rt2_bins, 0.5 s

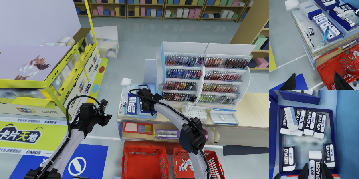R 469 -70 130, 52 -12 -84, -1 -99 14, 20. L 372 215 187, 67 -41 -62, -53 -85 0, 57. Camera -62 42 892, 68 -1 -74, -1 -100 0

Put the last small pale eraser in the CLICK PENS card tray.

0 129 128 127 128 128 128 230 128 129 128 128 127 129 92
